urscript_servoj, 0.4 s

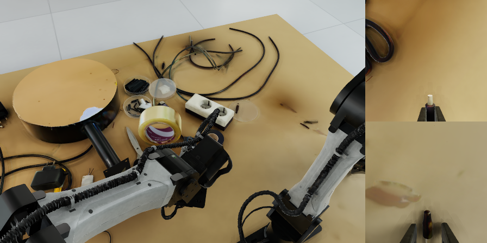R joints -81 99 52 -37 -4 -24, 60 -603 15, 8 -10 -99, -83 -56 -1, 26. L joints -74 130 103 -44 -19 -34, 190 -166 54, 39 -21 -90, -59 -81 -7, 9. Camera -115 3 691, 58 -32 -75, -48 -88 1
servoj([-1.4081, 1.7244, 0.9092, -0.6461, -0.0621, -0.4229]) # right
rq_move(184) # right
servoj([-1.2985, 2.2713, 1.7958, -0.7691, -0.3289, -0.5970]) # left
rq_move(231) # left

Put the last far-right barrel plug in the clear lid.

servoj([-1.4062, 1.7244, 0.9088, -0.6456, -0.0621, -0.4228]) # right
rq_move(183) # right
servoj([-1.3083, 2.3115, 1.7485, -0.5931, -0.3414, -0.6221]) # left
rq_move(240) # left
